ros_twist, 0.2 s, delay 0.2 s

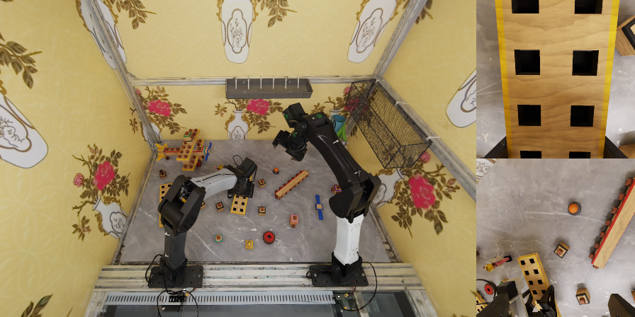R 416 -129 265, 35 16 -92, -47 -82 -32, 79. L 345 50 61, 29 -11 -95, -21 -98 5, 63. Camera -141 58 882, 65 1 -76, 0 -100 -2

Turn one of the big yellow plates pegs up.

right_twist: {linear: {x: 0.000, y: -0.005, z: -0.001}, angular: {x: 0.00, y: 0.00, z: 0.00}}
right_gripper: {position: 0.079}
left_twist: {linear: {x: -0.027, y: 0.001, z: 0.084}, angular: {x: -0.22, y: -0.41, z: -0.50}}
left_gripper: {position: 0.022}
